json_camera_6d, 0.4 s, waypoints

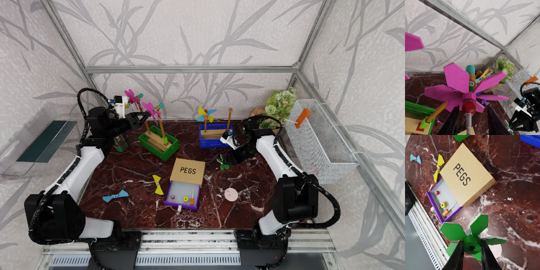R 109 122 797, -60 47 64, 65 -18 74, 20. L -250 -87 756, 68 -46 57, 63 -4 -78, 31. Camera 878, 0 -65 -76
{"right": {"position": [0.109, 0.122, 0.797], "rotation": [-0.468, -0.862, 0.196, 0.648, -0.184, 0.739], "gripper": 0.020}, "left": {"position": [-0.250, -0.087, 0.756], "rotation": [-0.380, -0.886, -0.266, 0.629, -0.037, -0.776], "gripper": 0.031}}

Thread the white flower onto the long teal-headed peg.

{"right": {"position": [0.051, 0.082, 0.774], "rotation": [-0.418, -0.899, 0.129, 0.451, -0.083, 0.888], "gripper": 0.000}, "left": {"position": [-0.280, -0.042, 0.731], "rotation": [-0.366, -0.902, -0.231, 0.628, -0.056, -0.776], "gripper": 0.032}}
